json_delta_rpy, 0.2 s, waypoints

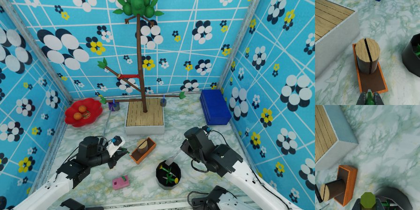R 222 -193 200, 59 17 -79, -47 -72 -51, 14. L 237 98 153, 41 -75 -52, -87 -49 2, 8. Camera -65 -43 839, 65 -4 -76, -7 -100 -1

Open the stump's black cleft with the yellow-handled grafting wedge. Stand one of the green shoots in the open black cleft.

{"right": {"position": {"x": 22.9, "y": 30.9, "z": 44.9}, "rotation": {"roll": -4.2, "pitch": -15.4, "yaw": 8.6}, "grip": 0.00}, "left": {"position": {"x": 5.4, "y": -2.4, "z": 6.9}, "rotation": {"roll": -0.8, "pitch": -1.8, "yaw": 0.6}, "grip": 0.00}}
